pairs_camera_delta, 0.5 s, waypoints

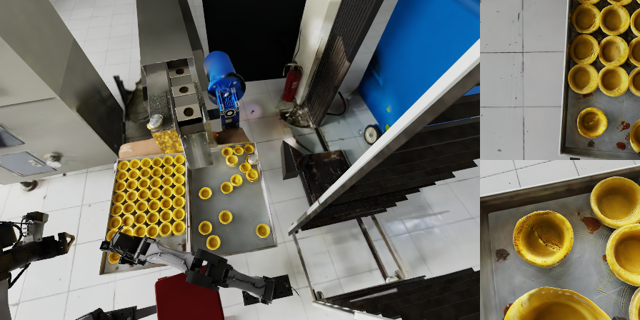R -480 385 901, -66 35 67, 6 -86 51, 60. L -626 278 727, -10 8 99, 98 -18 11, 92. Camera 1062, 0 -50 -87

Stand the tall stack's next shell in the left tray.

R: position x=+1 y=+1 z=+0 rotation rx=+0.4 ry=+0.3 rz=+0.0 grip=-2 | L: position x=+0 y=+0 z=+0
